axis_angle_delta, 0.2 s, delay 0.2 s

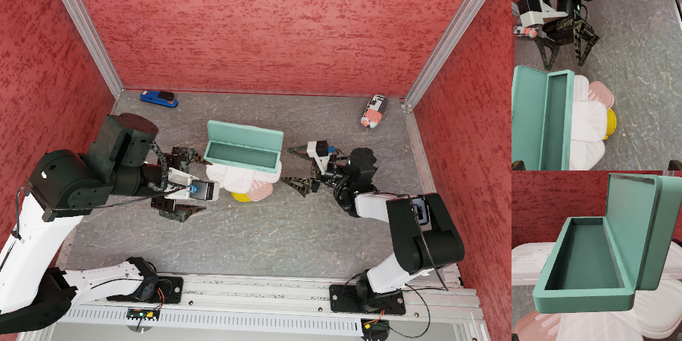R 307 -76 194, 19 98 -2, 98 -19 -3, 93. L 139 112 374, 30 -67 -68, -87 11 -48, 84. Camera -139 2 916, 51 1 -86, 4 -100 1

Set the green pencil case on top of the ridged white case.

right position: -1.5 -4.2 3.7; rotation: 0.23 -0.45 0.86 2.2; gripper: 9.5
left position: 0.0 0.0 0.0; rotation: -0.61 -0.79 -0.08 0.1; gripper: 8.5
